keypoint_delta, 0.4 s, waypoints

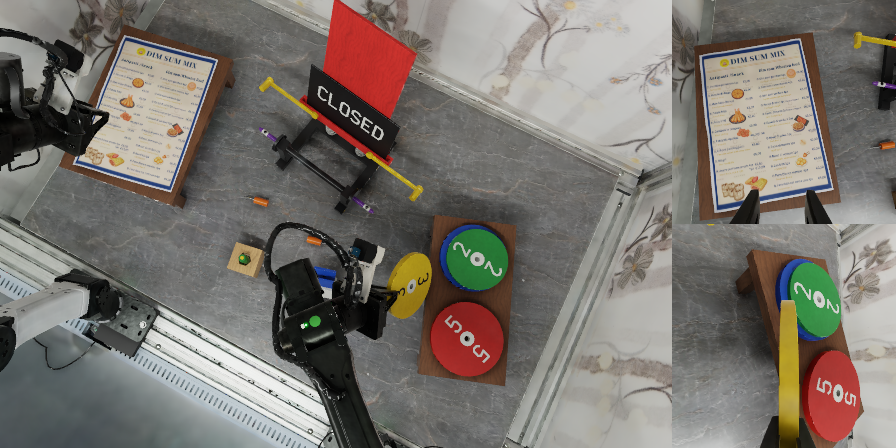R 86 840 28, 71 64 29, 70 -62 -35, 10. L -390 730 310, 25 82 51, 90 0 -44, 29. Camera 1022, -1 98 18, 100 1 0

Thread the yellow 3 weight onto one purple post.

R492484536457509536448536536 L500500500504500498496500502
